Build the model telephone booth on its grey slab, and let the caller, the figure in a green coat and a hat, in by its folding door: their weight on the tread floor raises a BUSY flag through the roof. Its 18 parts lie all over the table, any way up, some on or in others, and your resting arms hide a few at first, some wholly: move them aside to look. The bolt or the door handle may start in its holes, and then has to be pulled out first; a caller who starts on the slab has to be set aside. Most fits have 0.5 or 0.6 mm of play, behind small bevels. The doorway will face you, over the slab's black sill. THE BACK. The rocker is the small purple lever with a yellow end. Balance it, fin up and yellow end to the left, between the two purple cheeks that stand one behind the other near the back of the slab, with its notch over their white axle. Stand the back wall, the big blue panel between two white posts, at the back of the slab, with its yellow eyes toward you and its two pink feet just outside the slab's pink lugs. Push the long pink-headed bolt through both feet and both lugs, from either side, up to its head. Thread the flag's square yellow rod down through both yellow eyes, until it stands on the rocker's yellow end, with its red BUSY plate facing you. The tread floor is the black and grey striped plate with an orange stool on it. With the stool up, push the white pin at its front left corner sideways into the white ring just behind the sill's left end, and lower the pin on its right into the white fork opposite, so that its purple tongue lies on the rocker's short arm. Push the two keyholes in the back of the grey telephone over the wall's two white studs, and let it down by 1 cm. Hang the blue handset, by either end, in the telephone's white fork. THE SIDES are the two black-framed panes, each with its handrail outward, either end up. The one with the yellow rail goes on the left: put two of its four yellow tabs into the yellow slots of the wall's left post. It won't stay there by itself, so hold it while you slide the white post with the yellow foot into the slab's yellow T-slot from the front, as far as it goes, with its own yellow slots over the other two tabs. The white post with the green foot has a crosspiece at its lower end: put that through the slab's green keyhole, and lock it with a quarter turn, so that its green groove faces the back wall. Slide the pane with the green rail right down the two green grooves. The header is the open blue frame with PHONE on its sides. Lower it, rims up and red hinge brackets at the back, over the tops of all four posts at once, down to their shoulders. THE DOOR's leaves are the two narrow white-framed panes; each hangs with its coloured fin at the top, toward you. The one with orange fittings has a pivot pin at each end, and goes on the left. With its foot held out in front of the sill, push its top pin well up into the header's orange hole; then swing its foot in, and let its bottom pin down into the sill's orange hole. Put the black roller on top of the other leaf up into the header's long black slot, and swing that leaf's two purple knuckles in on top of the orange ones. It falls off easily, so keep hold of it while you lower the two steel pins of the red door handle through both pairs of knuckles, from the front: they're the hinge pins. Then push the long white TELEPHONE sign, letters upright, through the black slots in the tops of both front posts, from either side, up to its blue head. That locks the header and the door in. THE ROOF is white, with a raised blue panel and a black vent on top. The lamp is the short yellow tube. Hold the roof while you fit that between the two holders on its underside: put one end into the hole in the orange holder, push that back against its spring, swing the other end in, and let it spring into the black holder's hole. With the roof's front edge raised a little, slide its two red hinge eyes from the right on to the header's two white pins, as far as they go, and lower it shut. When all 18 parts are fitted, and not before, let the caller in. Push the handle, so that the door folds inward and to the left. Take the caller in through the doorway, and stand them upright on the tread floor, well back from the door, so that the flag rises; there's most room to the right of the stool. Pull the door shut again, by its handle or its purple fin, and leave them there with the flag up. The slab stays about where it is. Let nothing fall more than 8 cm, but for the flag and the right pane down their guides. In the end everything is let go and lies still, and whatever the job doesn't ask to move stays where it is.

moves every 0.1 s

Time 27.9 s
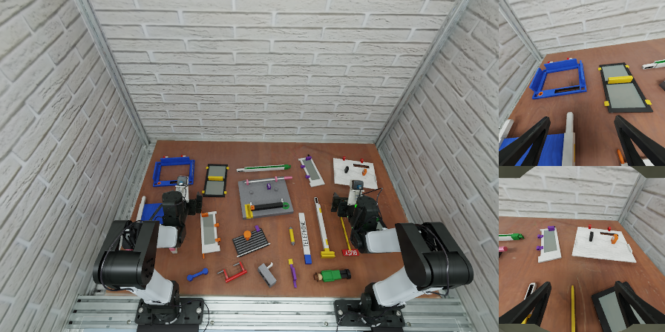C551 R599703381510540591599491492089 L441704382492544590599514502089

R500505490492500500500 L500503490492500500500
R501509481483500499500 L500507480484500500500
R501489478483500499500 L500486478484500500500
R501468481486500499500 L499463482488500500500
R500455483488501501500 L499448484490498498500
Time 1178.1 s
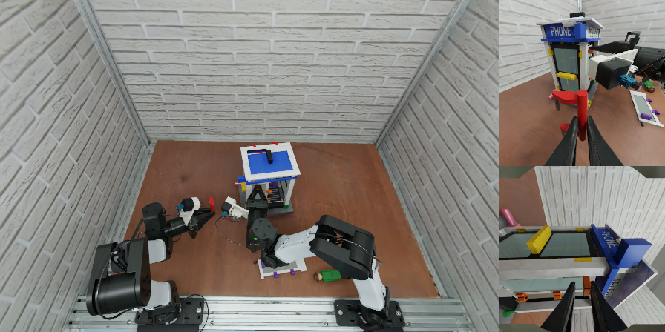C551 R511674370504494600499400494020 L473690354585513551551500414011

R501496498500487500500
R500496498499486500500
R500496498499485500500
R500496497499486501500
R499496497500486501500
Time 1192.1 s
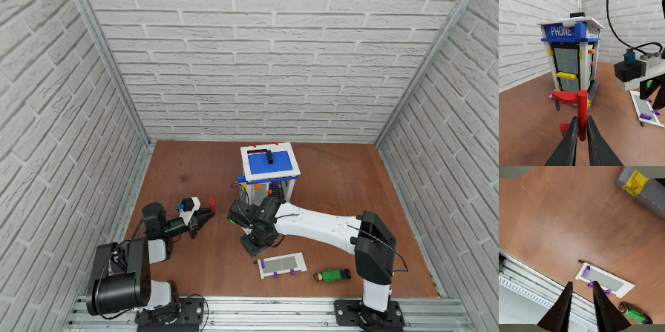C551 R510700327491600500580507559027 L473690354585513551551500414011

R520507486479521487500
R520507486480521486500
R519507488480520486500
R517506489481520486500
R516506491483518487500
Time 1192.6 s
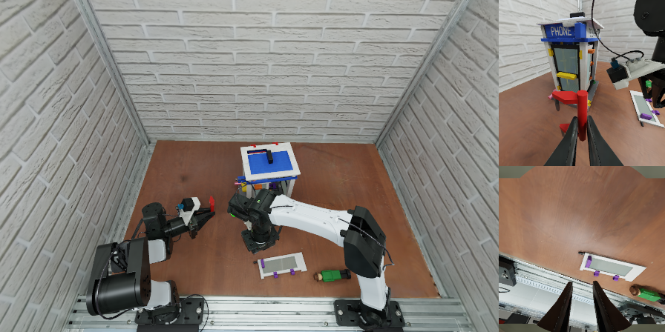C551 R512700325497599486591509541027 L473690354585513551551500414011

R515506491484516487500
R512506493485515488500
R510507495486515489500
R509513496488513490500
R509518496490511491500
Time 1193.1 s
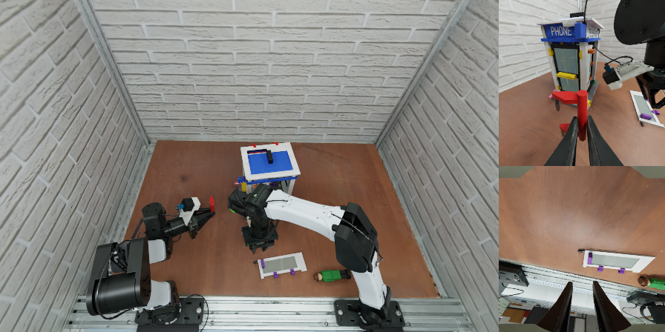C551 R512701325499597475596508525027 L473690354585513551551500414011

R508519496491509492500
R509519495492507492500
R512519494492505492500
R514519493493504492500
R514520492493503491500
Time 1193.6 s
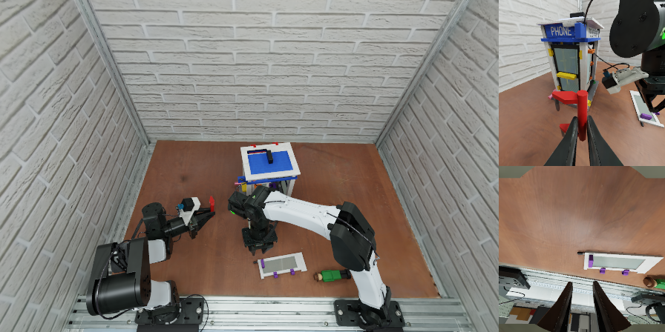C551 R512704324499596473597507522027 L473690354585513551551500414011

R514519492493503492500
R513518493493502492500
R513516493493502492500
R511513494494502492500
R511512494494502493500
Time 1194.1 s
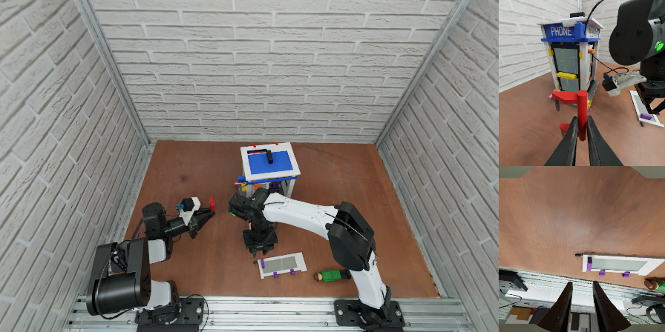C551 R513706324500596472597506522027 L473690354585513551551500414011

R512512494494502493500
R512511494494502492500
R512510494494502492500
R511508494494502493500
R509504496496502495500
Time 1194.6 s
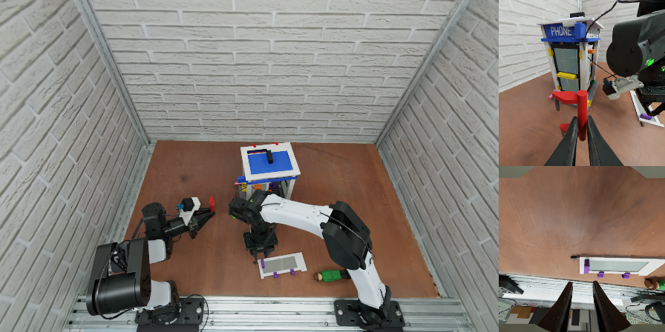C551 R514709323504595469598502521027 L473690354585513551551500414011

R506499498498502497500
R504498499
R502499499
hold
hold
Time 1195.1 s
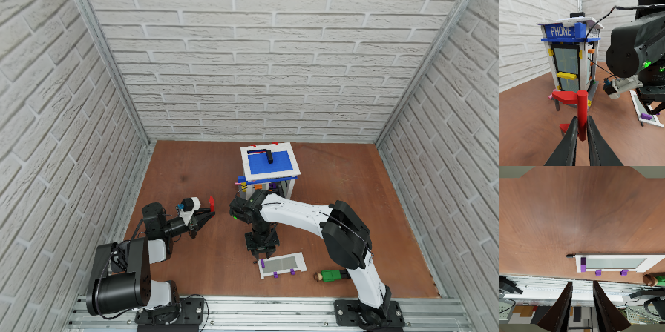C551 R516709322506594467598500519027 L473690354585513551551500414011

hold
R500507499
R500514498
R500517498
R497517499
R494515500501500503500
R494515500501500503500
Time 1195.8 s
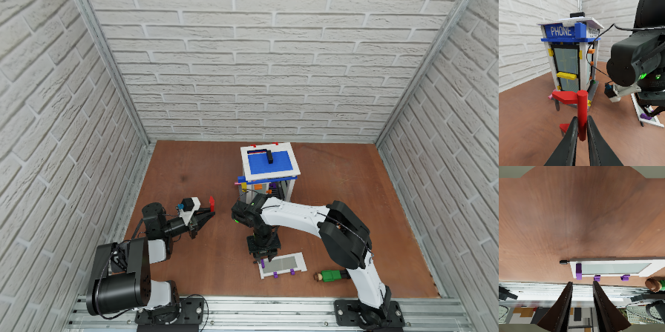C551 R518714321507594466598499519027 L473690354585513551551500414011

R494512500501500503500
R495513500
R495513499
R495514499
R495512499
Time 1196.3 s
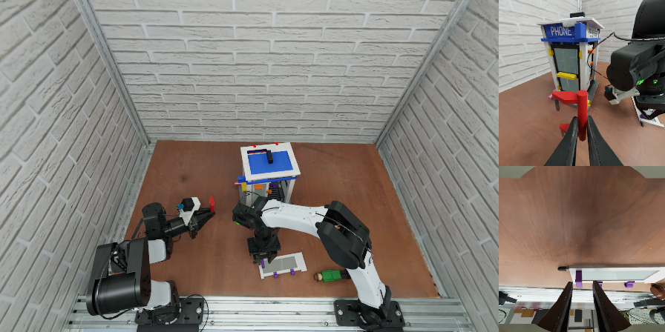C551 R518717320506594466598500518027 L473690354585513551551500414011

R495509500
R495506501
R495505501
R496505500
R496505500
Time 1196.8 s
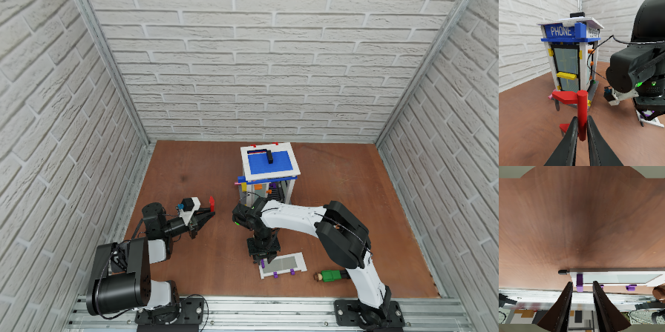C551 R517718321505594466598501518027 L473690354585513551551500414011

R497504500
R498503500500499501473
R499502499500499500473
R499501499500499500490
R499501499500499500492
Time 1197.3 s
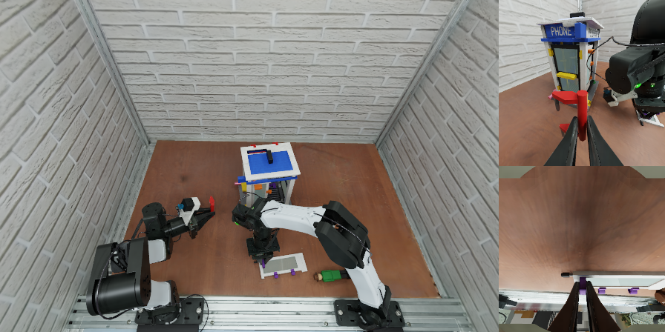C551 R517719321505594467598501518008 L473690354585513551551500414011

R499500499500499500492
R499500499500499500492
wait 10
R504488498499500498492
R509476495498500496492
R506465497500503498492
R503457498502505500492
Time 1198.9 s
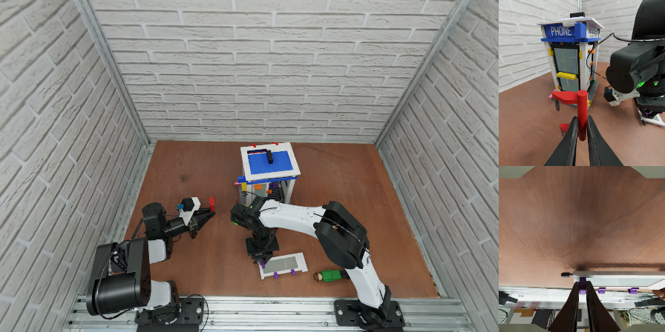C551 R516716320507594466598500518008 L473690354585513551551500414011

R499448499506510506492
R496437500511515512492
R498445500510513511492
R500450502511514513492
R499459505511515515492
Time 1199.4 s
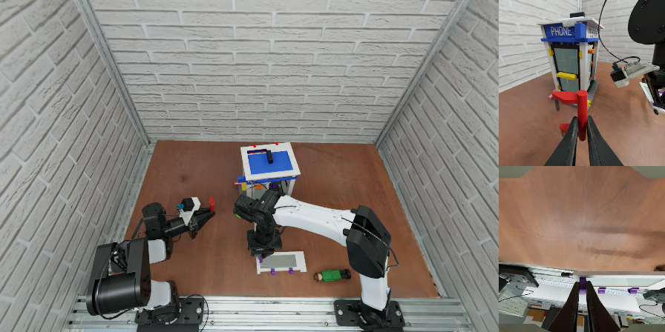C551 R514701320492596475599510508008 L473690354585513551551500414011

R501464510512517517492
R497461516514518521492
R496463524516520523492
R496468529516521524492
R498472533515522524492
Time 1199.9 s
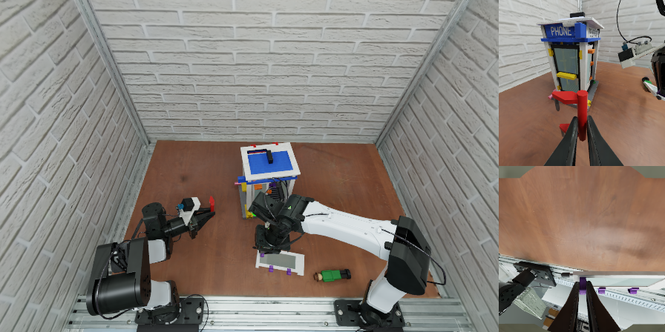C551 R516693322470595491595530493008 L473690354585513551551500414011

R499471536515522525492
R499469536516522526492
R499466536516522527492
R500463536516522528492
R502462537516522528492
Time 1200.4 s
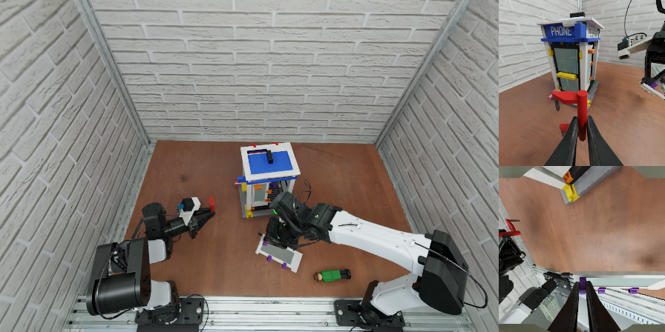C551 R519690330450586512583552477008 L473690354585513551551500414011

R503461536516521529492
R505460534516521529492
R506460532515519528492 L503498509502492503490
R507459531515519528492 L506496518504484505490
R506460529514516526492 L518489517507482503490
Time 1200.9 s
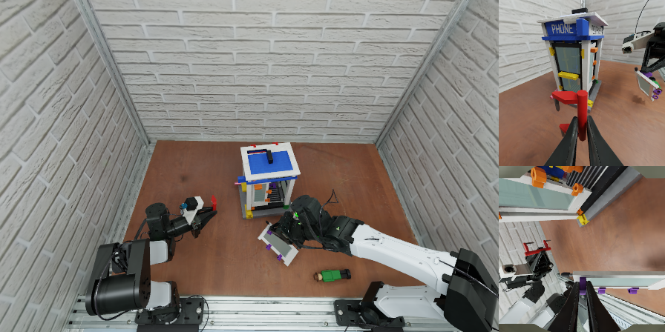C551 R523686337436570532563571468008 L475690356582515555556502417011

R506462525513514523492 L526482513509481500490
R504462523513512521492 L527476512511481498490
R505462522513511521492 L527473509511484494490
R506462521513511521492 L526473508510486492490
R507462521512511520492 L525476505509489490490
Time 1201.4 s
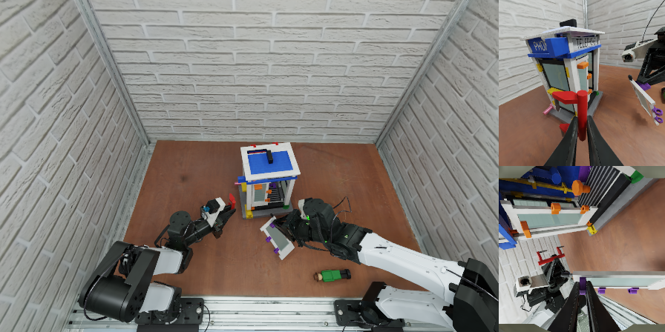C551 R525684341431558543548581467008 L492685355578508562562508422011

R508460521513511521492 L527483502506492490490
R509459523514511523492 L529486499504494490490
R509461520513510521492 L522486500504495491490
R510460520514510521492 L520487499503496491490
R510458520515510523492 L521488500503497492490
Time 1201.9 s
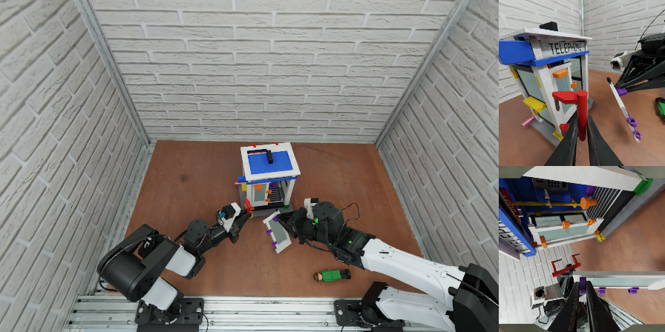C551 R528682346428546553533589468008 L504686351578504562562504421011

R513459521515510523492 L520489500503498492490
R514461521515510522492 L519488499503498493490
R512460520515509521492 L513487501503496492490
R510462518515507519492 L512485501503496492490
R509465518514506518492 L513490499502497493490
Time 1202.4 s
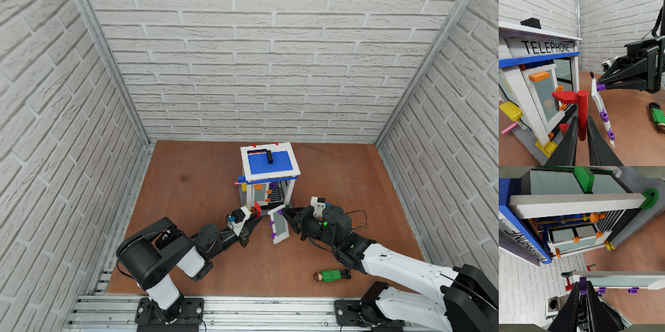C551 R532681351429532562518594472008 L512686348580501560560501420011

R509469517513505516492 L514494497501499494490
R508471517513504515492 L510494498501499495490
R507472516512503514492 L504492502502498496490
R506475516511503513492 L500489504503497496490
R506479515510503511492 L499489505503497496490
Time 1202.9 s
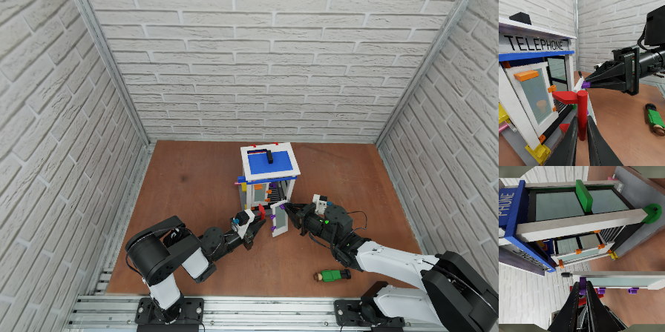C551 R534683357430526567511596474008 L515687347580501560560499420011

R504477510510502510492 L500490504502498496490
R504477509508502509492 L500490504502498496490
R504477508507501508492 L500492503502499497490
R504477507507501507492 L500495502
R504477508507501507492 L500498500
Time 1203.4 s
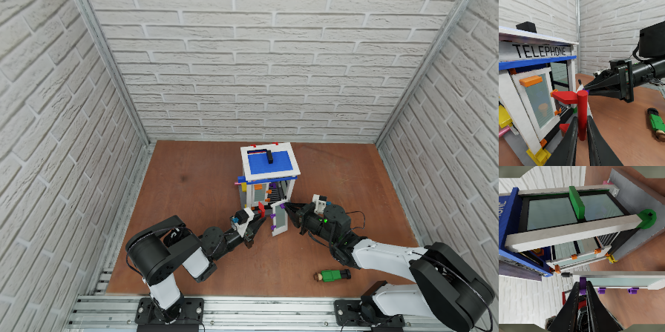C551 R534686359430526567510596473008 L515685348580498561561499420011

R502475509508501507492
R502473511508502507492 L500498500
R501471513509502507492 L500497500
R501471513509502507492 L500497500
R502471514509502507492 L500497500
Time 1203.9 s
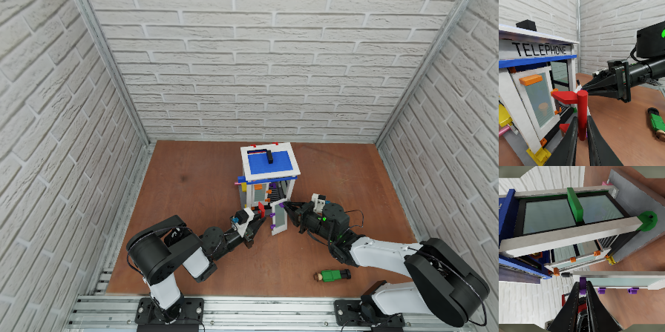C551 R534687360430526567510596473008 L515685348579498561561499421011

R502471514509501507492 L500497500
R502471514508501507492 L500497500
R502471512508501507492 L500496500
R502471509509501506492 L500496500
R502471507509501506492 L500496499
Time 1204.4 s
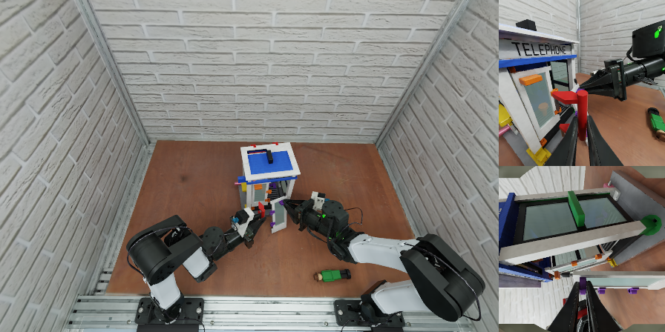C551 R534687362430526567509596472008 L515685348579498561561499421011

R502471507509501506492 L500496499
R502471507509501506492 L500496500
R502471507509502506492 L500496500
R501472506509501506492 L500496500
R500475505508501505492 L500496500
R501480503506501504492 L500496500
